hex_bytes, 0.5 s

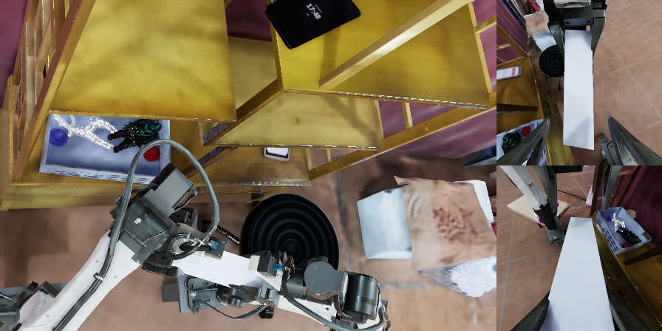R 477 965 90, -76 61 21, 26 -1 97, 51. L 352 936 124, 72 68 -18, -28 4 -96, 79. Camera 1217, 44 85 28, 89 -46 0

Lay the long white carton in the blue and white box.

8047FB7FF7FB8018007E47E280D82D8007E37DD237
